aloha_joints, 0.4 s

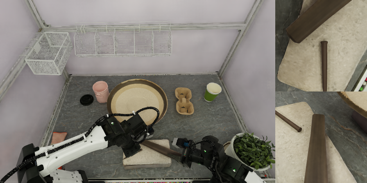R joints 44 22 16 -21 -15 -16, 140 -107 149, 43 79 -45, 90 -42 11, 57. L joints -59 76 65 -62 0 6, 147 66 162, 13 -24 -96, -90 -43 -2, 27. Camera -115 37 877, 63 1 -78, -1 -100 -2
[-1.021, 1.335, 1.134, -1.084, 0.001, 0.106, 0.30, 0.776, 0.392, 0.275, -0.361, -0.258, -0.273, 0.62]

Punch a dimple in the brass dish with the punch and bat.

[-1.021, 1.335, 1.134, -1.084, 0.001, 0.106, 0.29, 0.782, 0.403, 0.272, -0.354, -0.238, -0.258, 0.62]
